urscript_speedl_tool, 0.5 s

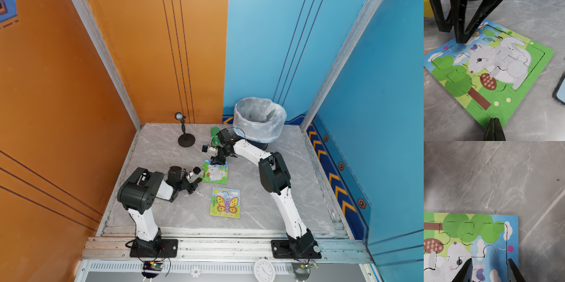R -2 855 555, -55 83 7, 10 -2 99, 32. L -70 880 448, 71 51 48, 55 2 -83, 0. Camera 897, 0 77 64, 100 1 0

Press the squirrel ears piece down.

speedl(in_tool([-0.006, 0.000, 0.007, 0.01, 0.00, 0.01]), a=5) # right
rq_move(199) # right
speedl(in_tool([0.000, 0.000, 0.000, 0.00, 0.00, 0.00]), a=5) # left
rq_move(255) # left
